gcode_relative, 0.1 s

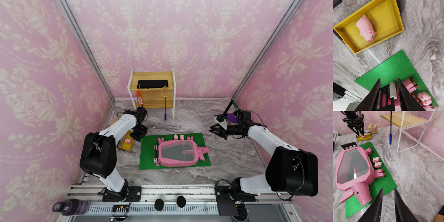R 325 -226 154, 35 77 -54, 90 -43 -2, 25. L 299 235 87, 0 2 -100, 83 -56 -1, 36. Camera -51 64 797, 63 0 -77, 0 -100 0

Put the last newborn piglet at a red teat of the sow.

T2 G91 G1 X0.3 Y7.9 Z-1.4 A0.2 B0.1 C1.8 S36.6
